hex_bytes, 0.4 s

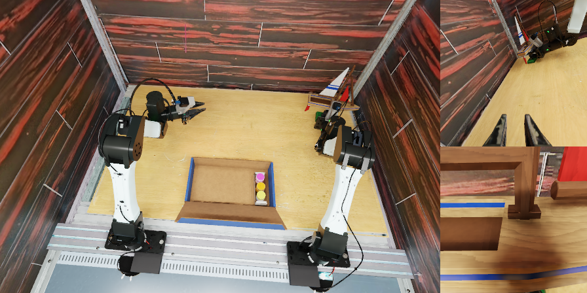R 505 836 737, 26 16 95, 97 -1 -26, 19. L -64 705 651, 96 1 28, 25 42 -88, 19. Camera 883, 1 84 55, 100 -1 0

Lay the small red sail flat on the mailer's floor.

7FD59C6A2AAA801794EE9800800800800800800CCF
